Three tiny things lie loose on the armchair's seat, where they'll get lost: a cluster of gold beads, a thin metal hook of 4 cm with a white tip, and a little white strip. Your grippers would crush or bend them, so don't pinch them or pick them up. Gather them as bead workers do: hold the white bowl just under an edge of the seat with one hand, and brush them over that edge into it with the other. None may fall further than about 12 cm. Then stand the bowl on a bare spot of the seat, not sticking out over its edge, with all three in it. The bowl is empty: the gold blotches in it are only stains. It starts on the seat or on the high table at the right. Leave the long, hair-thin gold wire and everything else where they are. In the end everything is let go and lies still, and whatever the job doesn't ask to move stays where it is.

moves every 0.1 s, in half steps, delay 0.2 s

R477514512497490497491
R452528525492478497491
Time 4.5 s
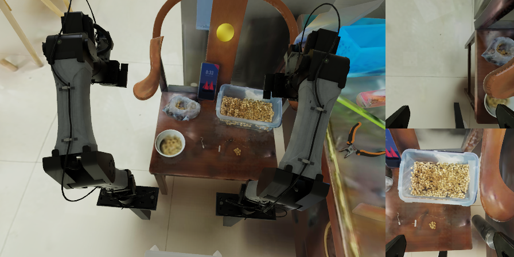C560 R572636360501588547600502493092 L441639372499588547600504494092

R442534532491474495495
R438536533492472492490
R435536531492472492490
R436534528494472492495
R434536524493472490491
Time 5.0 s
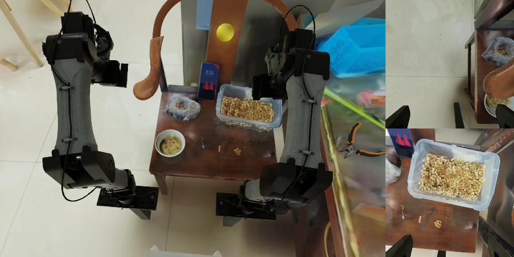C560 R561643365495591541600501509077 L441639372499588547600504494092

R432536519493472490491
R431534517495472489495
R431534512495472489492
R430536509495472489492
R429536507497472488500
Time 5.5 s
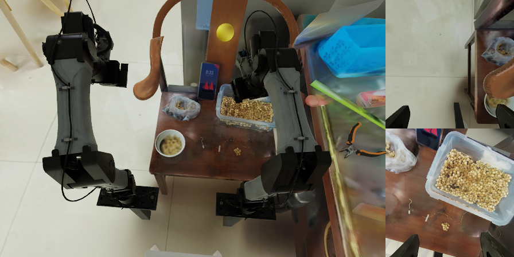C560 R547651368492594533596498530064 L441640372499588547600504494092

R426538501497470488493
R427538497496470486494
R428536494496470486500
R428538490499470487495
R429538487501470487495
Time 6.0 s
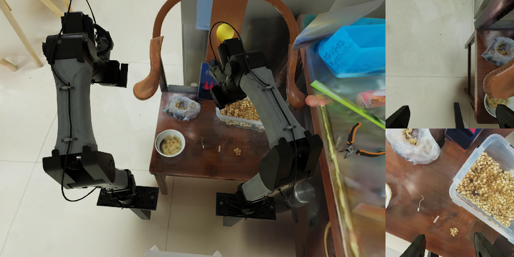C560 R531659368492596526587494549052 L441640372499588547600504494092

R429536483499470487500
R432536479501472487500
R431538476501470487500
R433538472501470487500
R434538470501470487500
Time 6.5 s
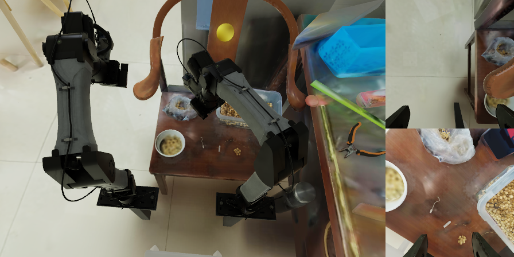C560 R516667364494597522573490567048 L441640372499588547600504494092

R437538466503470486500
R438536464503470488500
R441536460503470488500
R442538457505470487500
R444536457505470487500
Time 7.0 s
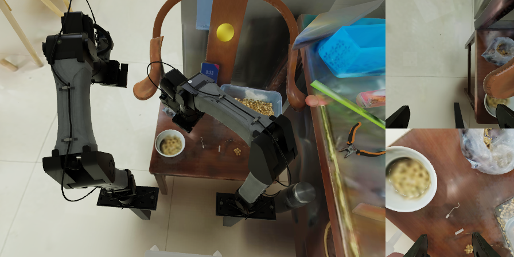C560 R502675355497598519556486581048 L441640372499588547600504494092

R449538452505470487500
R452536451506470489500
R458534453506472489500
R469522468505480491500
R474518476506484493500
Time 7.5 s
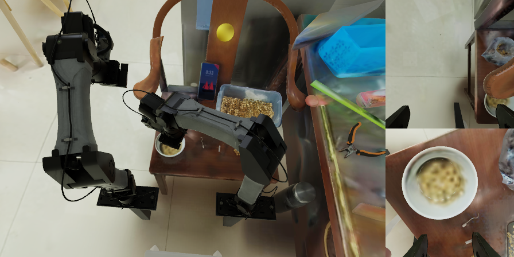C560 R491682344501598520536481591048 L441640372499588547600504494092

R477516477507484495500
R478518475507484495500
R482516478507486495500
R485514485505488496500
R484510489506490498500
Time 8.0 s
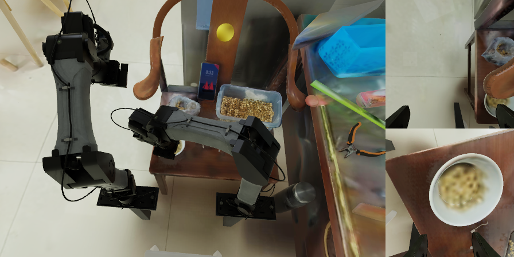C560 R486686338503598521525479595048 L441640372499588547600504494092

R484510489506492498500
R486510489506490498500
R486510489504492498500
R487508490504492498500
R489506494504494498500
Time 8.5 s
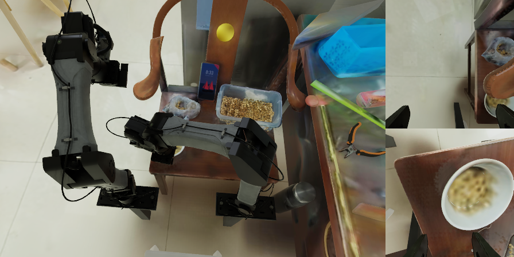C560 R485688335504597522519478596048 L441640372499588547600504494092

R490504498504496498500
R492504501
R492502501
R492500501
R492500501
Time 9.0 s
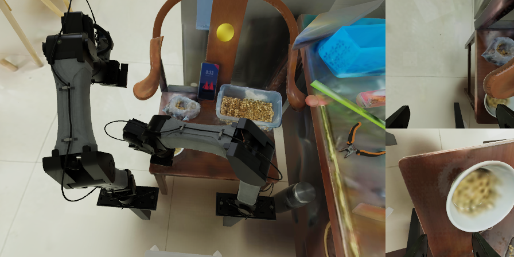C560 R484689334505597522517477596048 L441640372499588547600504494092

R492500501
R492500501
R492500501
R492500501
R492500501
R494500501
R496498502
R496498502
R496498502
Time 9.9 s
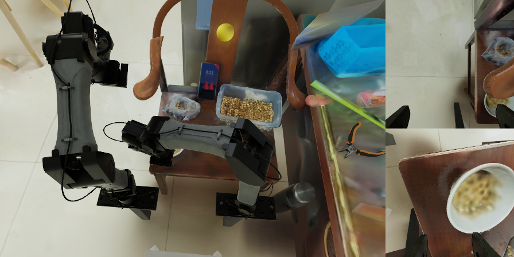C560 R483689334505597523516476596048 L441640372499588547600504494092

R496498502
R496498502
R496498502
R498498501
R498496501
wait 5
R497526508
R496556515
R505554511
R520558506496500491495
R516552513498502494495
R517554514498502494494
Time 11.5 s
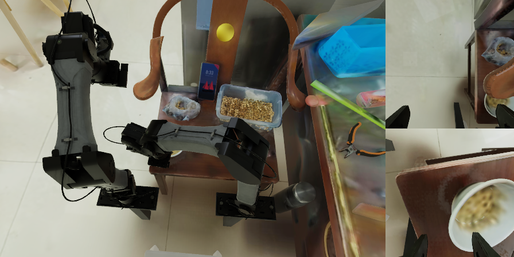C560 R480695335502597525515475596047 L441640372499588547600504494092

R523556514497502493494
R522540510498502494494
R520524506498504494494
R519514505498504494494
R517512504498504496494
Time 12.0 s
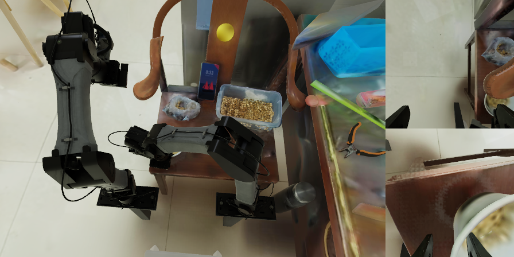C560 R480703337502597525514475596036 L441640372499588547600504494092

R517510504498504496494
R517510504498504496494
R517510504498504496494
R517510504498504496494
R517510504498504496494
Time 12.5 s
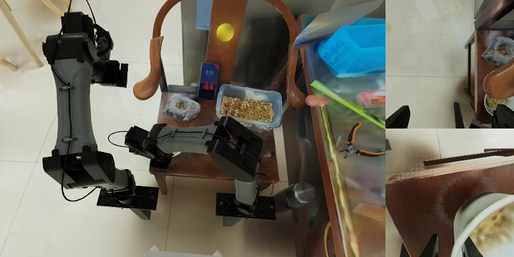C560 R480703337502597525514475596025 L441640372499588547600504494092

R513508505498504496494
R508504503499502498494
R505504502499502498494
R504504500499500498495
R504504500499500498495
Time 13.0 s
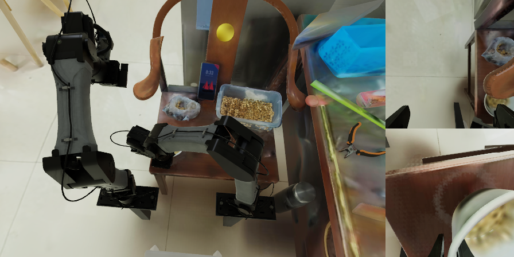C560 R482704337503597524515475596013 L441640372499588547600504494092

R504504500499500498495
R503504501499500498495
R503502501
R503502501
hold
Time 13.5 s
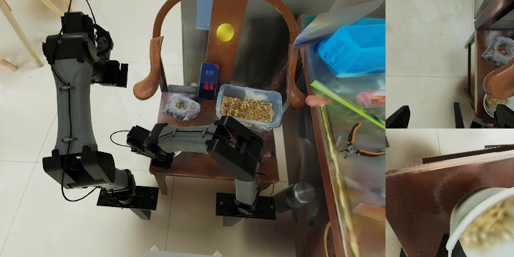C560 R482704337504597524515475596005 L441640372499588547600504494092

R502502499499500498507
R502484499
R502466499
R498448501
R487432506501500508500
R478420510504500514500
R476412510505500515500
R475424509505500515500
R477442508505500515500
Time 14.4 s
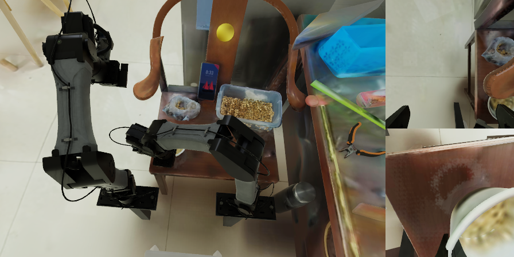C560 R485699337510597522514477596005 L441640372499588547600504494092

R483458505504500514500
R485462505503500512500
R485464505503500512500
R485462505503500512500
R485462505503500512500
R484462503503500512500
R482462504504500514500
R482462504504500514500
R484464503503500512500
R484464503503500512500
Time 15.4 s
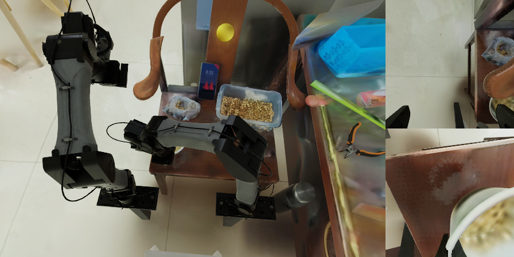C560 R484695337509597522514477596005 L441640372499588547600504494092

R484462503503500512500
R484462503503500512500
R482462504503500512500
R482462504504500514500
R482464504504500514500
R484464503503500512500
R486464502503500512500
R484464503503500512500
R484464503503500512500
R484464503503500512500
R484464503503500512500
R484464503503500512500
R486468502503500512500
R490478502501500508500
R497492499
R498498496
hold
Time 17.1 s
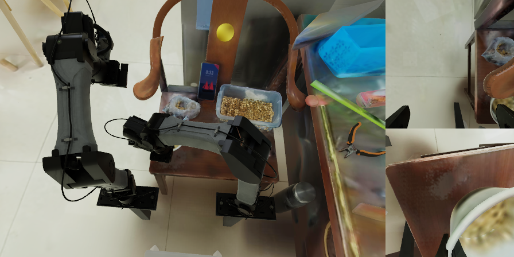C560 R483691338504597524515475596005 L441640372499588547600504494092

R514498472498490501500 L521512489501510502485
R530496448496480502500 L543522475502522504485
R544498431494474502500 L557524466504528505493
R545506417492468501500 L558516462509532507485
R545512413491466500500 L557520460509534507485
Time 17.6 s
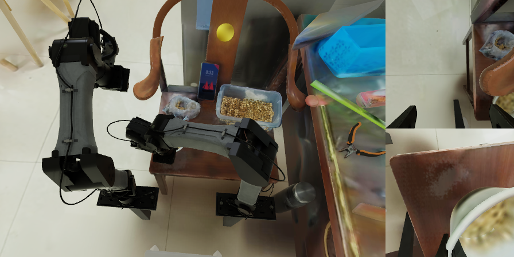C560 R486689335502597525512475596005 L445644370502590544599504489078

R544516415492466497500 L552524460507534506493
R537518414493464499500 L552530458505536507486
R535520411492462497500 L552534458508536508486
R532522418494466496500 L545530463507534506493
R528522418494466496500 L544532466505534507488
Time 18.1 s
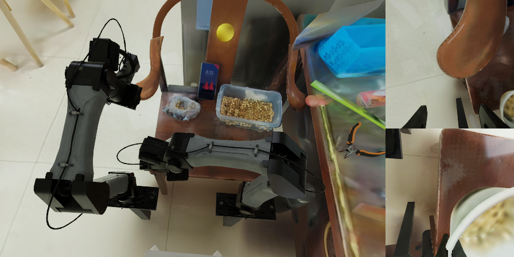C560 R494687320495597523492477597005 L457651361510589545594506467053

R528526414495464493500 L546536471503536507488
R525526426495470493500 L540532476503532507494
R524532424497470493500 L541530480501532508491
R525538422497468493500 L546532485501536508491
R523536433497474493500 L539526490501530506500
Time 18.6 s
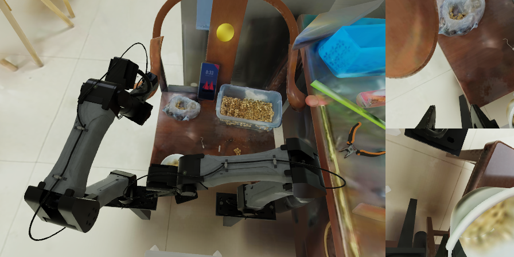C560 R496688305489597520469478593005 L466659354516590541584509446036

R517558460498482494500 L543526492497530508494
R513580475498488496500 L549528498495534509494
R521582482499490492500 L546528500495530509500
R526590489501488487500 L548530501494530511500
R521600493501488487500 L557530501492532512500
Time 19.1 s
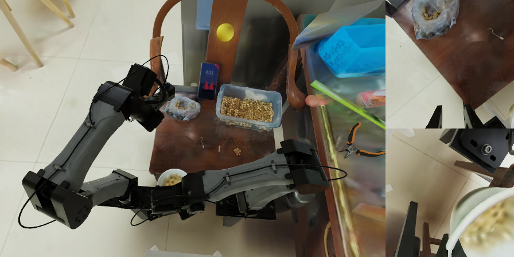C560 R496696295483597517456477587005 L476665352520592534570510429024

R526594495500488485500 L552526504492528512500
R532596497501486482500 L557524510494528511500
R527598497501486487500 L566518517496530511500
R532592497500488485500 L564510518499528507500
R539592500499488483500 L568512516497528508500
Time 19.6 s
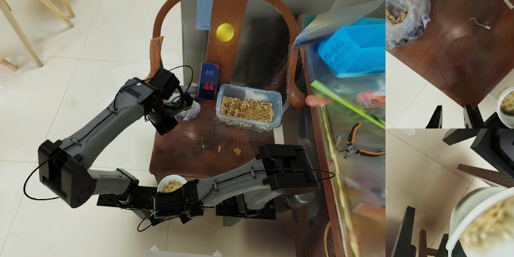C560 R494710295481597517452476584005 L485674350517597520554508416024

R532594499500488485500 L574514514497528508500
R532590499498488486500 L571516513497528508500
R535568506500490485500 L570524506497528508500
R540546517500494485500 L574526505499528507500
R537534519499496487500 L576528504499528507500
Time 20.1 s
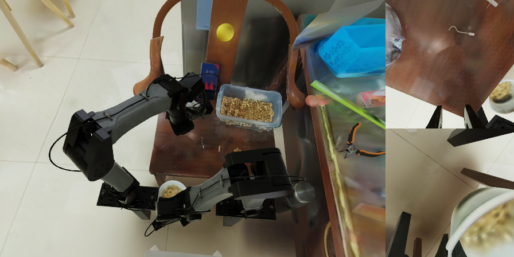C560 R494725295481597516446476581005 L497682350510599509537504407024

R535526524499496487500 L574536499498528510500
R538522527499496487500 L572538495498528510500
R536518528497496488500 L569540494499528507500
R533518516498494490500 L550522500502520504500
R527510508497494493500 L541518513504516498500
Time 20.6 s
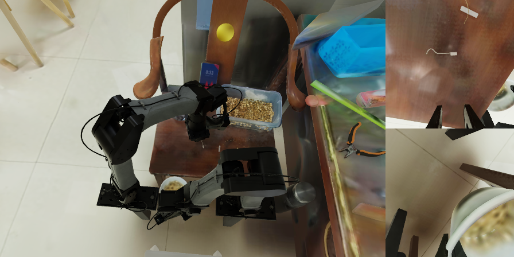C560 R495727300483597517446477581005 L509692348501600501520501402024

R525504502497494493500 L539516524507514495500
R523502503498496494500 L540522526507516495500
R523502503497496493500 L533522521503516497500
R522504501497498493500 L532514519503514497500
R522506499496498495500 L529504516504512494500
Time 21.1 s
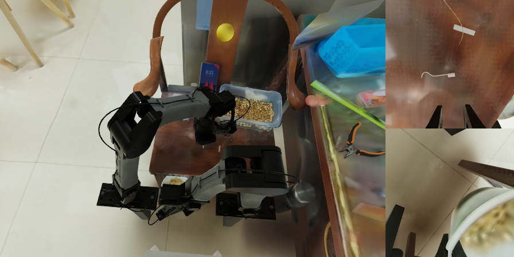C560 R496726303484597517444477580005 L515699349499600500511500401024

R515506495 L530496518506510493500
R517508495496498495500 L530492518504510494500
R519510494496498495500 L533492521505510496500
R519510494498498494500 L533492521505510496500
R519510494498498494500 L530492518503508497500
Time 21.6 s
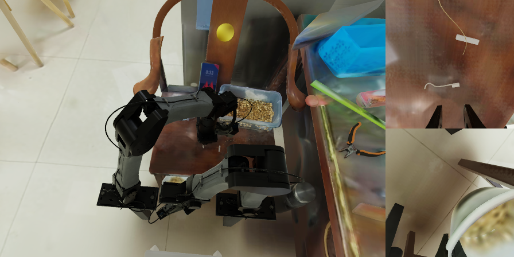C560 R497726304485597517444477580005 L517701351499600500506501400024

R520510496498500494500 L525492513503508497500
R520510496498500494500 L519492509503506497500
R519510494498500494500 L516492506
R519510494498498494500 L516492506
R520510496498498494500 L516492506
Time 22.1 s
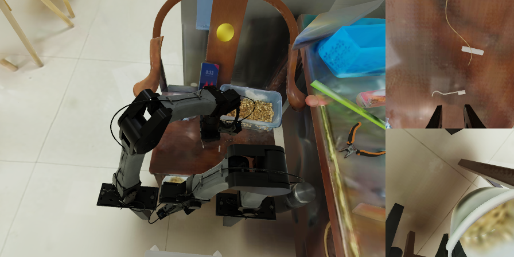C560 R497726304485597517444477580005 L520701353501600501504501400024

R520510496498498494500 L516492506
R520510496498500494500 L515494504
R519510494498500494500 L516494506
R519510494498500494500 L511494504
R520510496498500494500 L510496502
R520510496498500494500 L510496502
R519510494498500494500 L510496502
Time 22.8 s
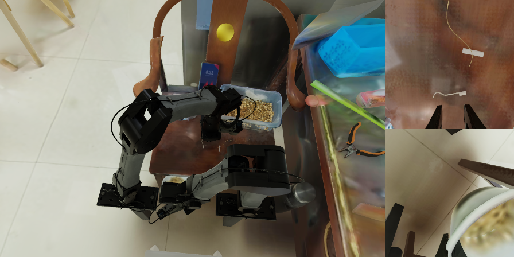C560 R497726304485597517444477580005 L521701353501600502503502400024

R519510494498500494500 L510496502
R520510496498500494500 L510496502
R520510496498500494500 L507496501
R519510494498500494500 L505496502
R519510494498500494500 L505496502
R520510496498500494500 L505496502
R519510494498500494500 L505498502
R520510496498500494500 L505498502
R520510496498500494500 L504498500
R519510494498500494500 L504498500
R519510494498498494500 L504498500
R519510494498498494500 L504498500
R520510496498500494500 L503498501
R520510496498500494500 L510506509502496499500
R519510494498500494500 L517514514502490499500
R520510496498500494500 L509540511499486503500
R520510496498500494500 L503562507497482503500
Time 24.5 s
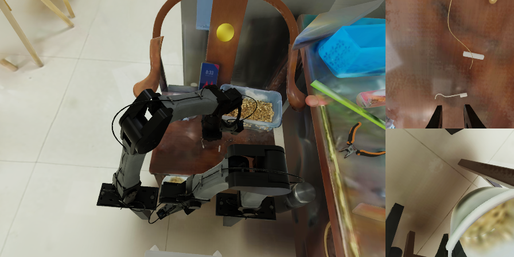C560 R497726304485597517444477580005 L522701354502600502502502400024

R519510494498500494500 L493560499497482503500
R520510496498500494500 L477552486497482503500
R520510496498500494500 L470536480497486503500
R519510494498500494500 L470524482498488501500
R519510494498500494500 L467510490502492499500
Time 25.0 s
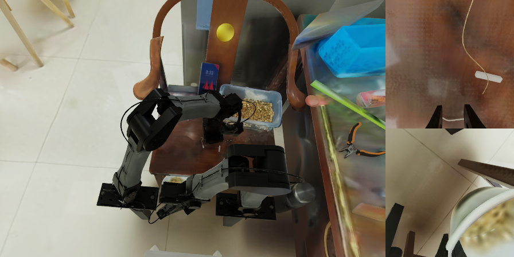C560 R497726304485597517444477580005 L523710355501600502509502400024

R519510494498500494500 L458502494
R520510496498500494500 L446502491
R519510494498500494500 L440504491
R519510494498500494500 L431504493498486501500
R518510496498500494500 L427504492498478501500
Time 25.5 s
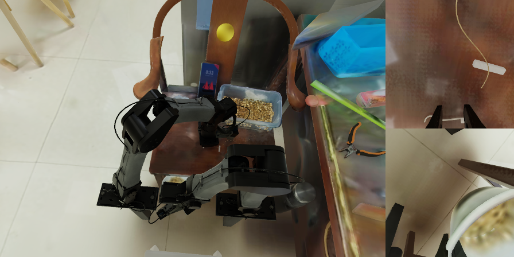C560 R497726304485597517444477580005 L519712353502600503511503401024

R518510496498500494500 L436504493499464503500
R519510494498500494500 L449504494498454501500
R519510494498500494500 L460504493498446501500
R520510496498500494500 L457504492498440501500
R518510496498500494500 L459504492498438501500
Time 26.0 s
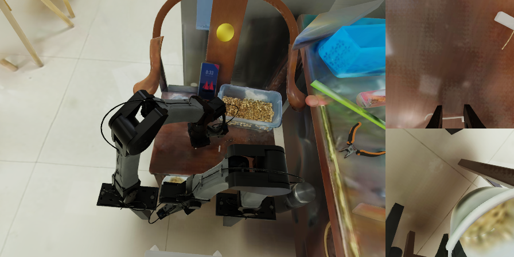C560 R497726304485597517444477580005 L510712352501600503525502403024

R520510496498500494500 L458504490498436501500
R519510494498500494500 L458504490498436501500
R518510496498500494500 L458504488498434501500
R517510495498500494500 L459504485498434501500
R519510494498500494500 L462504484498434501500
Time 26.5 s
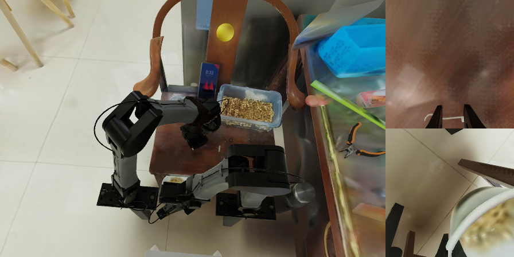C560 R497726304485597517444477580005 L506712351501600503555502416024

R517510495498500494500 L463504481498434501500
R518510496498500494500 L463504481498434501500
R518510496498500494500 L465504480497434499500
R517510495498500494500 L467504479497436499500
R519510494498500494500 L470504476497436499500
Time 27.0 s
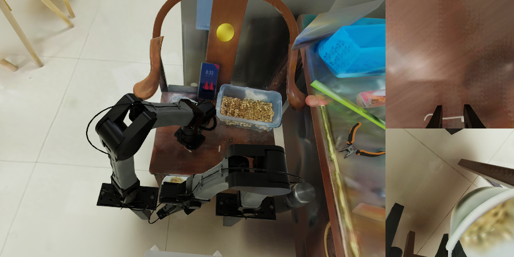C560 R497726304485597517444477580005 L502712348499600502580502440024

R517510495498500494500 L472504471497436499500
R518510496498500494500 L474506455497456499500
R518510496498500494500 L472506440498474501500
R517510495498500494500 L470508426498488501500
R517510495498500494500 L471508423497492499500
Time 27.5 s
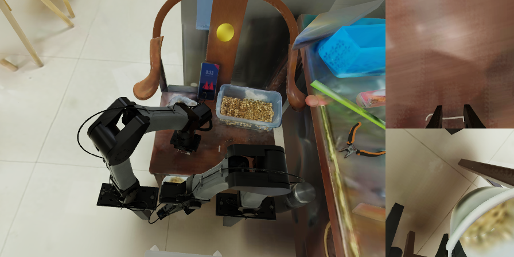C560 R497726304485597517444477580005 L499712344499600502595502468024

R517510495498500494500 L469510424497490499500
R517510495498500494500 L469510424497490499500
R518510496498500494500 L470510430496490502500
R518510496498500494500 L469510435496490502500
R514508496 L470512441494490502500
